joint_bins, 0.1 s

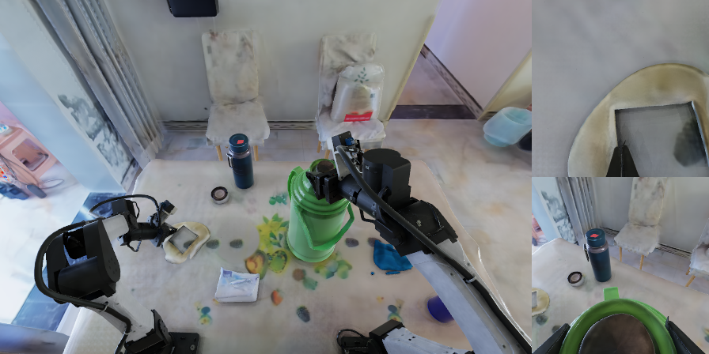R joints 26 69 82 -35 -2 -1, 334 -131 390, 82 44 -37, 47 -88 -1, 73. L joints 26 105 55 -28 38 60, 351 356 29, 43 -47 -77, -64 -76 10, 0. Camera -63 -13 843, 63 3 -77, 2 -100 -2

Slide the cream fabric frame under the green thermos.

128 128 128 128 128 128 88 128 128 128 128 128 128 0
